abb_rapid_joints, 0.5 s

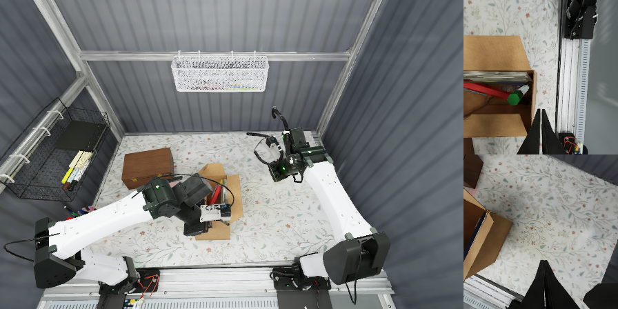R joints 11 79 80 -63 -7 -14, 318 -218 234, 44 22 -87, 45 -89 0, 0. L joints -62 81 77 -65 11 25, 128 18 206, 0 -41 -91, -100 -3 1, 0. Camera -128 -49 877, 64 -1 -77, -2 -100 0
T_ROB_R: MoveAbsJ [11.5,78.9,80.4,-62.9,-7.3,-14.0], vmax, fine, tool0;
T_ROB_R: g_MoveTo 0.0;
T_ROB_L: MoveAbsJ [-62.3,80.6,77.2,-65.1,11.2,24.9], vmax, fine, tool0;
T_ROB_L: g_MoveTo 0.0;

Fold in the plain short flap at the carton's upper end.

T_ROB_L: MoveAbsJ [-53.8,86.0,76.0,-58.9,13.7,33.5], vmax, fine, tool0;
